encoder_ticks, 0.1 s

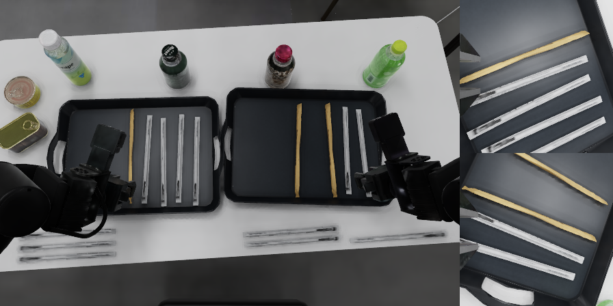R joints -45 -54 58 -90 -83 61 -20, 466 -294 74, 29 11 -95, 36 -93 1, 30. L joints -38 49 -50 -95 89 64 36, 446 244 73, 30 -9 -95, -34 -94 -1, 29. Camera 300 3 869, 26 1 -96, 0 -100 -1
1535,1431,2706,1029,1108,2746,1821,30,1616,2603,1475,971,3062,2775,2452,29

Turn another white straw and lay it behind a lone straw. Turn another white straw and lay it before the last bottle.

1545,1466,2676,1066,1043,2742,1733,30,1624,2560,1496,1002,3121,2756,2544,30
